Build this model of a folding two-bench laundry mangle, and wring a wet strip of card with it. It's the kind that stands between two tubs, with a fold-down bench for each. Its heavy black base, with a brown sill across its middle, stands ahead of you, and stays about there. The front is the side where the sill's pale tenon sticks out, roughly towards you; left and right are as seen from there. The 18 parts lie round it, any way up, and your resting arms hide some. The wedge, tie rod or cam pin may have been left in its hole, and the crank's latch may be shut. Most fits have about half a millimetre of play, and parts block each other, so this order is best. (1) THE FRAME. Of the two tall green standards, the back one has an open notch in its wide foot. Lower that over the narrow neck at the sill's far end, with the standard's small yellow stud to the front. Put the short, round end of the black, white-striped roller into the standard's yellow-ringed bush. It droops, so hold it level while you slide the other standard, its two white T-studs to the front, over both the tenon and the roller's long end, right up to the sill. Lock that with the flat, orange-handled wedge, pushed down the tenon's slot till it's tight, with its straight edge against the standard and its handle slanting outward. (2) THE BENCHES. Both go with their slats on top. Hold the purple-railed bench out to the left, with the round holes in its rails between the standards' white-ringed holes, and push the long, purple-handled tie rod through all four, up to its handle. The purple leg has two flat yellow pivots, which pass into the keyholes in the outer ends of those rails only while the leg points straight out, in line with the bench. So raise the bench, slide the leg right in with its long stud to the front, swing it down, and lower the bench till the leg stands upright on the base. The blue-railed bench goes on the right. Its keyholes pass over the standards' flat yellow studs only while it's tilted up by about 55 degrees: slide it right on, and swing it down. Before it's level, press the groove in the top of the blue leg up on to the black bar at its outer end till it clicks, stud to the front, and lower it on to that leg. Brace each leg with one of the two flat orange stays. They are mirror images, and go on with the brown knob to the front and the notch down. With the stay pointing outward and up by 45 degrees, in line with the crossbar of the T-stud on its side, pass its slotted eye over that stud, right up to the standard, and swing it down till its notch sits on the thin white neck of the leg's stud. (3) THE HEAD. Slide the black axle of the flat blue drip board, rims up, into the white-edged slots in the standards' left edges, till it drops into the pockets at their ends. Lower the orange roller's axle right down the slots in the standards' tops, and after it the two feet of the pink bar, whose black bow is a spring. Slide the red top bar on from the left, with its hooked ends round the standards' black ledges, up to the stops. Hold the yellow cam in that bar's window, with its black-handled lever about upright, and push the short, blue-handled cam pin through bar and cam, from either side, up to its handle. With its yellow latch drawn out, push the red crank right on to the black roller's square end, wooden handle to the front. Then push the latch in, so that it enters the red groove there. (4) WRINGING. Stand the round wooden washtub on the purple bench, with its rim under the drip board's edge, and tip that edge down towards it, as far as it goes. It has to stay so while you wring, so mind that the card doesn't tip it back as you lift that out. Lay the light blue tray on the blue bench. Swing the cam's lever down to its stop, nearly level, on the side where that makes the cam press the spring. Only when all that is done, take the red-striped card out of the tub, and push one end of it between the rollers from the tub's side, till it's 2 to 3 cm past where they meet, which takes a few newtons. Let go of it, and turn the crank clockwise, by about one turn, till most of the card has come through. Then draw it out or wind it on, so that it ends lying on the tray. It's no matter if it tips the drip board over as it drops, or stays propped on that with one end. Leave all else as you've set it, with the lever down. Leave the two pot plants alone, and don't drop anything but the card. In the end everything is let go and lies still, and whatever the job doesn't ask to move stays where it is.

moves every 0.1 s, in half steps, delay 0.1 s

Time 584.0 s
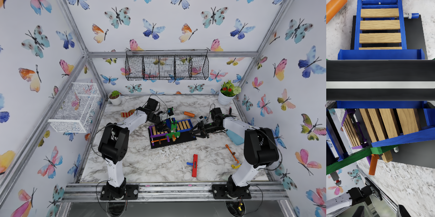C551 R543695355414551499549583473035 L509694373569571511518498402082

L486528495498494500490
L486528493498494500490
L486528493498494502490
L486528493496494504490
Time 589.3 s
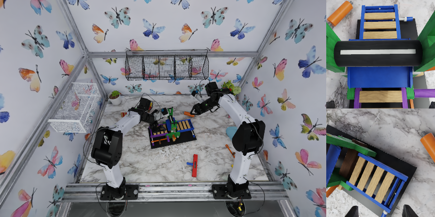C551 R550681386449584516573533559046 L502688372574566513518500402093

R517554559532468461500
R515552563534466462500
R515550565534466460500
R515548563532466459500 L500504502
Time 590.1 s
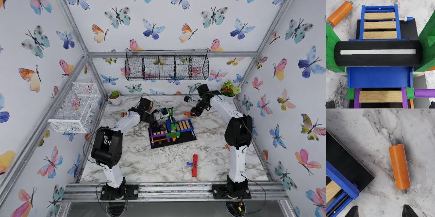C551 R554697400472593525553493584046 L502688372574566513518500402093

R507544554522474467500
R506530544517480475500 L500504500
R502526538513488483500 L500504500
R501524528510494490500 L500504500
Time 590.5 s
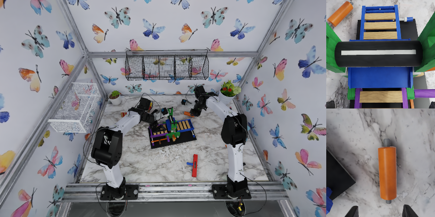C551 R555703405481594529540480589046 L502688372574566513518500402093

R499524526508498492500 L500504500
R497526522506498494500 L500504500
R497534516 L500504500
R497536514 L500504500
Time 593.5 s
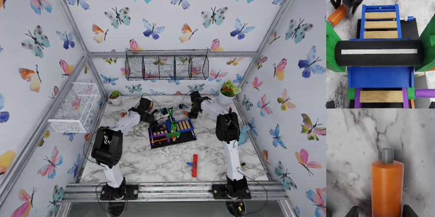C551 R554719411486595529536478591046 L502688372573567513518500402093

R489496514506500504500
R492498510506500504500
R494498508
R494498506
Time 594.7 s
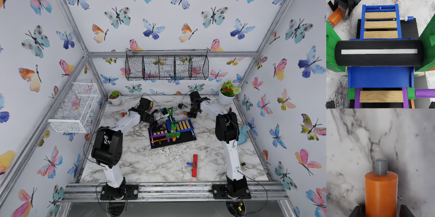C551 R553719413484593532536476590040 L502688372573567513518500402093

R502498498500500500460
R502498498500500500460
R502496500500500500474
R502496500500500500474
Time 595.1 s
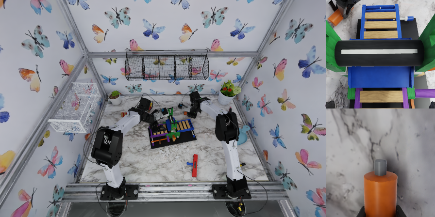C551 R553720413484593532537476590028 L502688372573567513518500402093

R502496500500500500474
R502488500
R502478500
R502464500
R502450500
R502432502
R500418508
R500426510506500500490
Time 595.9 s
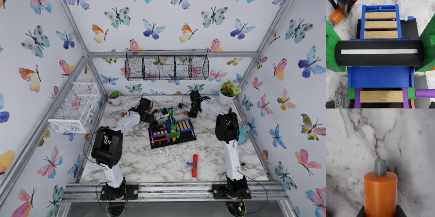C551 R553717411484595529536478591028 L502688372573567513518500402093

R500442508506500500490
R500458506
R500466504
R500464510508500500490
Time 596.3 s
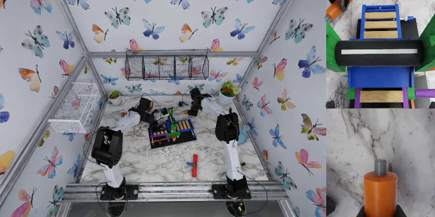C551 R553713411485595528536479591028 L502688372573567513518500402093

R499464512510500500490
R499464512510500500490
R499468512508500500490
R500476510506500500490
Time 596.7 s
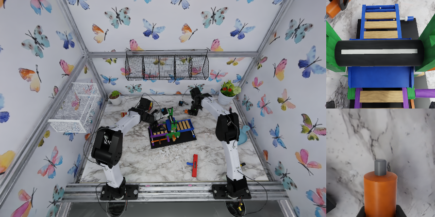C551 R553711412484594529536478590028 L502688372573567513518500402093

R500490504
R502504498
R502510496
R502510496
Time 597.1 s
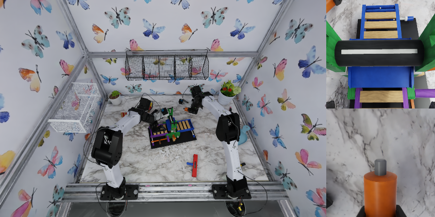C551 R553708413484593532537475590028 L502688372573567513518500402093

R502508496
R502508496
R502508496
R502508496
R502508496
R502508498
R500506498
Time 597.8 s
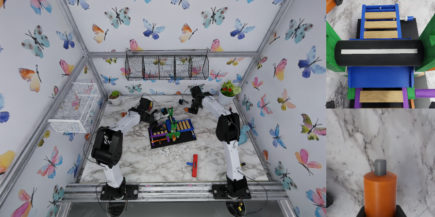C551 R553708413484594532537476590028 L502688372573567513518500402093

hold
hold
hold
hold
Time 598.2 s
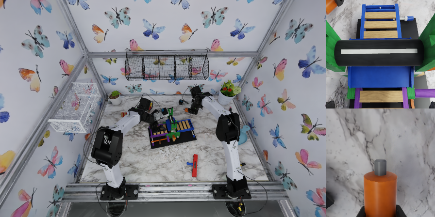C551 R553709413484594531536476590028 L502688372573567513518499402094

hold
R486476493498514510490 L494486496502496508500
R471452485493526520490 L488474491501494516500
R451412478494534532490 L484436489509492522500
R433370477500538540490 L486392489517490523500
R427338475504540546490 L487352487529490517500
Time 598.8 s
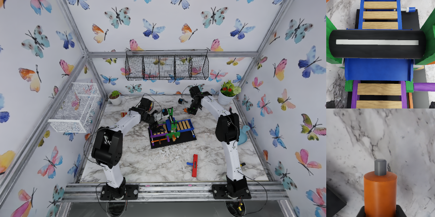C551 R550706410482594529547482586028 L501688371567573514520500402094

R445368481504530536490 L486378489524492511500
R449376478500530538490 L483386483522492511500
R452386466492532540490 L479394477519492513500
R446378455488534545490 L477378469523490513500
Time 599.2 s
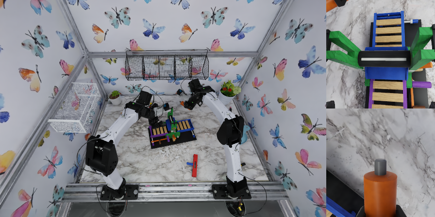C551 R541686407472589536562488577028 L500671370563574525523513403094

R439368443488534547490 L478372465526492509500
R439362435488536549490 L476378465526492507500
R443388433480536547490 L479420475516492505500
R445418435474534545490 L483456483508494504500
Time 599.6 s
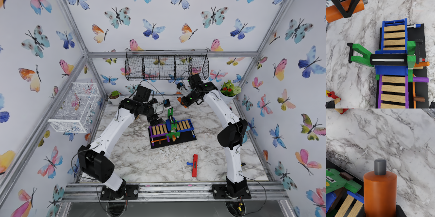C551 R532669399462584537575505566028 L499655366559573535524525406094

R449454440464534538490 L486476489504496502500
R451478440458534534490 L490476494
R453486440457534530490 L494474496506498500500
R455488440457534528490 L494474496506498498500
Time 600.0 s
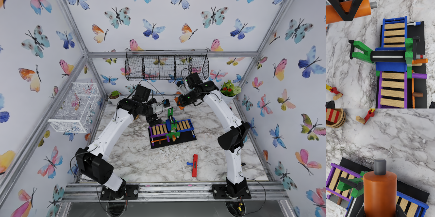C551 R525664390454583531582526551028 L497654365557574535525525406094

R457488440457532526490 L494472496506498498500
R461486440459530524490 L496476496506498498500
R472486455469522519490 L498482498
R474484459475518517490 L500492500
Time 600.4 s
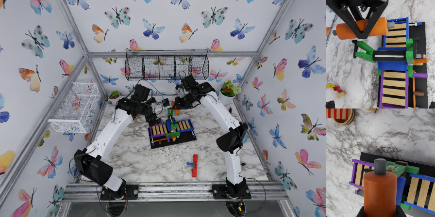C551 R518664381451584521585542531028 L497651365557573537525527407094

R476484465477516515490
R475484469481512513490
R481492477487508511490
R489498485492506510490
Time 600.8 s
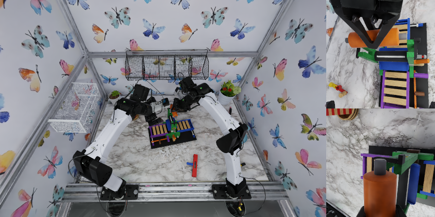C551 R515664376449585516586548520028 L496650365557573538526528408094

R492502492496504508490
R490498500500502508490
R488496501502502510490
R488496501504500510490
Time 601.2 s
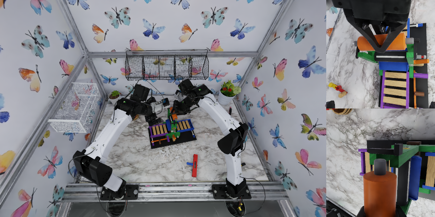C551 R515668374450586513586548515028 L497650364557573538526528408094

R488494499504500510490
R488486503506500510490
R488484501504500508490
R488484501504498508490
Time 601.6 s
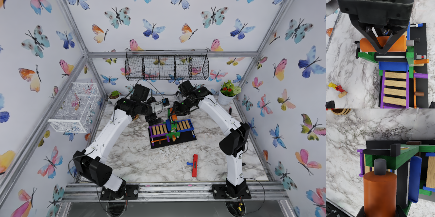C551 R515669374450585514586548515028 L497650364557573538526528408094

R490484502504498508490
R490484502504498508490
R490484502502498508490
R492484502502498506490
R494486500
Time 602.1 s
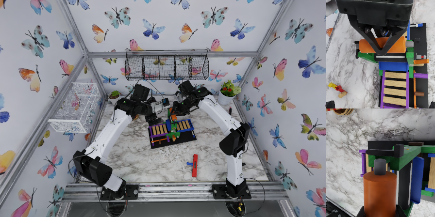C551 R515669374448585513585550515028 L497650364557573538526528408094

R496488502
R496490502
R498490504
R498494502
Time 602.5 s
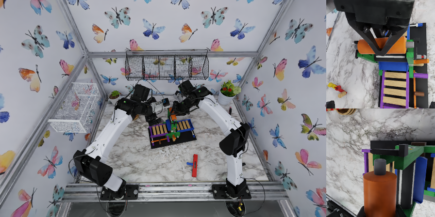C551 R514668374447584513585551516028 L497651365557573538526528407094

R500500500
R502506500
R502506500
R502504500
R502504500
R502504500
R502504500
R502504500
R502504500
R502504500
R500504500
hold
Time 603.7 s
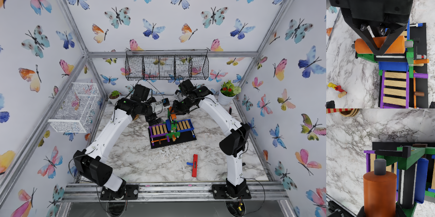C551 R514667374446583514584551516028 L497651365557573538526528407094

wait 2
R500510500
R500516500
R500522500502502500490
R500524500
R500512502
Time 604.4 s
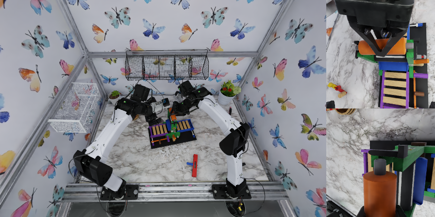C551 R514670374447584513585551515028 L497651365557573538526528407094

R500502502506502502490
R500500502508502502490
R502502500508502502490
R502500500506502500490
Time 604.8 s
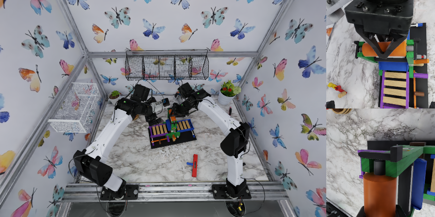C551 R514673374447584513585551515028 L497651365557573538526528407094

R500496502506502500490
R502494500
R502494500
R502494500
R502494500
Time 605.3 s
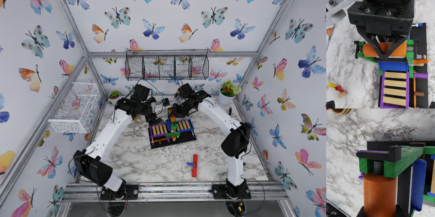C551 R514674374447584514585551515028 L497651365557573538526528407094

R502494500
R500494500
hold
hold
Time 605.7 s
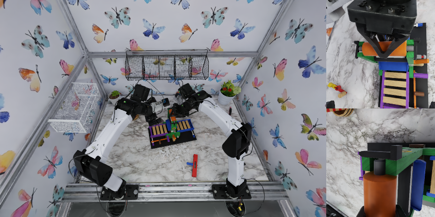C551 R514673374447583516585551516028 L497651365557573538526528407094

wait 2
R502508498498500498490
R504514496496500496490
R506516496496500496490
R506520496496500496490
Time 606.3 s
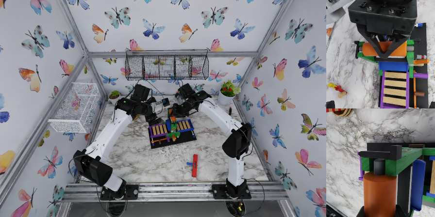C551 R514673374447584516585551516028 L497651365557573538526528408094

R506524494494500496490
R506526494494500496490
R506522494494500496490
R508524494494502496490
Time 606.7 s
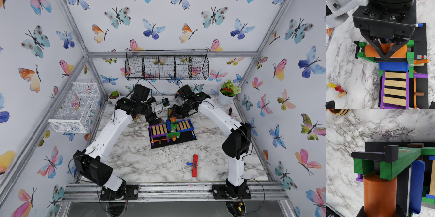C551 R514675374448584515585550515028 L497651365557573538526528408094

R510524496496502496490
R510524496
R510522496
R510522496
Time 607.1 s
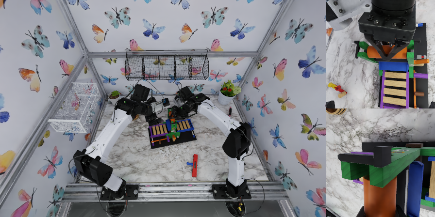C551 R514678374448584515585550515028 L497651365557573538526528408094

R510520496
R510522496
R510522496
R510522496
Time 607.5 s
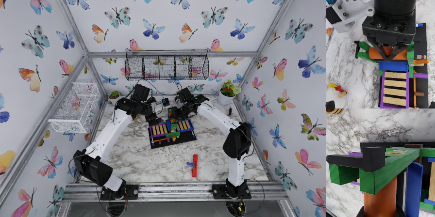C551 R514681374448584516585550515028 L497651365557573538526528408094

R510522496
R510522496
R510522496494500498490
R510522496494500498490
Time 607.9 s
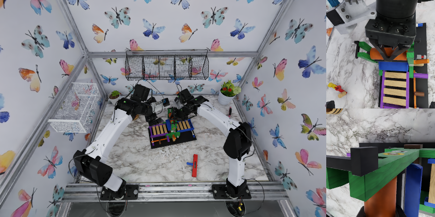C551 R514682374448584516585550515028 L497651365557573538526528408094

R510522494492500496490
R506516494494500498490
R504510496496500500490
R502504498
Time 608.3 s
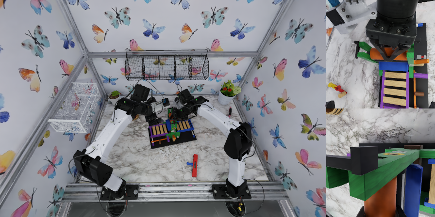C551 R514682374448584517585550516028 L497651365557573538526528408094

R502504500496500502490
R502504500
R502504500
R500504498
R500504498
R500504498
R500504498
R500504498
R500504498
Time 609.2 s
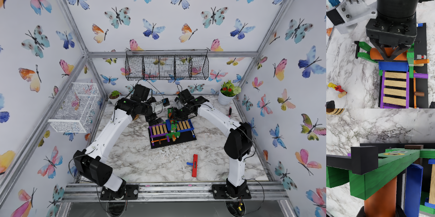C551 R514682374447583516585551516028 L497651365557573538526528408094

R500506498
R500506498
R500506498
R500506498
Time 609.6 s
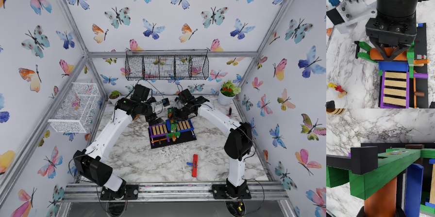C551 R514682373446583516584552515028 L497651365557573538526528408094

R500506498
R500506498
R500506498
R500506498
R500506498
R500506500
R500506498
R500504498
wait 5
R500502500500500500514
R500500500500500500514
R502500500500500500513
R500496504
R512482497502500500500
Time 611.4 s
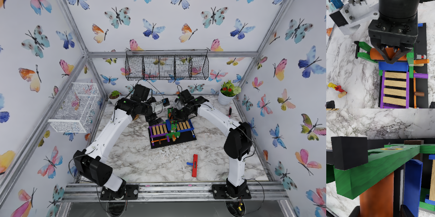C551 R514683372447584514585551514040 L497651365557573538526528408094

R525472485498498498500
R540460510508502498500
R550448536520504499500
R557442555530508497500
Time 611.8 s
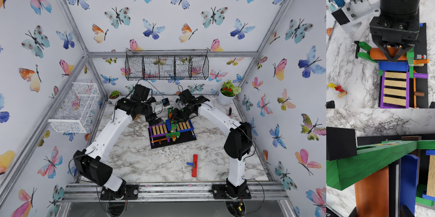C551 R516682372447584511585552513040 L497651365557573538526528408094

R573452572534514494500
R590466584535520490500
R602482595535524486500
R579488574529518487500
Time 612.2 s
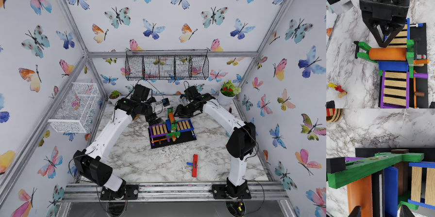C551 R522679378446583518584552514041 L497651365557573538526528408094

R561492559527512487500
R559494555527510487500
R571498563529512487500
R563496555525512489500
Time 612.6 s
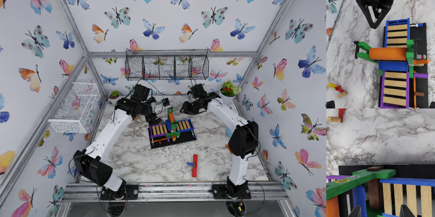C551 R534681388454584530589545510041 L497651365557573538526528408094

R569494557527514489500
R569492557527512489500
R579496560527514487500
R566488551525512487500
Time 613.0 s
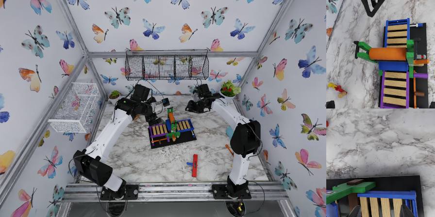C551 R544684395460583538591541506041 L497651365557573538526528408094

R570488551527512487500
R572492549525512485500
R584496552525516483500
R572490545525514485500
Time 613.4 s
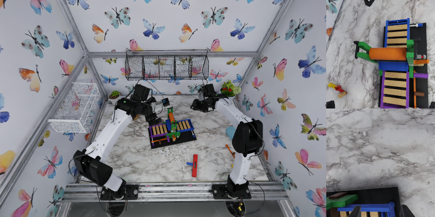C551 R554686401466583545593537502041 L497651365557573538526528408094

R576492544525514485500
R578496542523514485500
R588494546525516483500
R576488542523514485500
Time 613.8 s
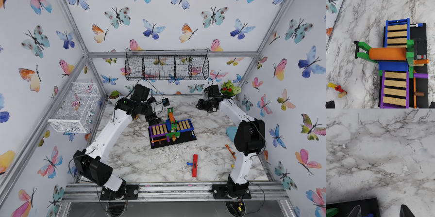C551 R565689406474582551595532497041 L497651365557573538526528408094

R576494538523514483500
R580500536523514483500
R590506534521516481500
R579498532521514483500
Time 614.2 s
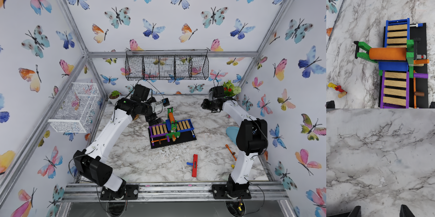C551 R576692409481580557596528492041 L497651365557573538526528408094

R581496530521514481500
R581504526519514481500
R593510522519516479500
R581502522517516481500
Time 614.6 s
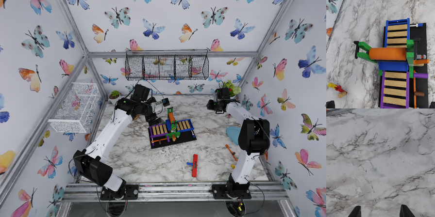C551 R587695412490578561597523487041 L497651365557573538526528408094

R585502520517516481500
R585502518517516479500
R596512513517518479500
R584510510513516481500
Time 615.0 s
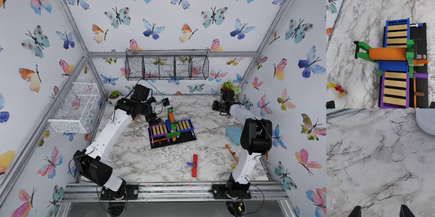C551 R597697413498576565597518482041 L497651365557573538526528408094

R584508506513516481500
R584510504513516479500
R594518496511518478500
R582510498511516480500
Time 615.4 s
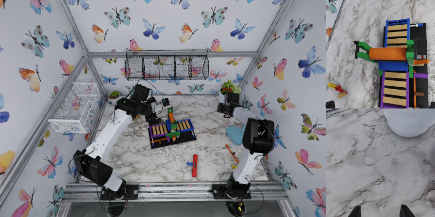C551 R610702411508575566596512474041 L497651365557573538526528408094

R582510496511516480500
R574508493509516482500
R572512491509516482500
R570510491507516482500
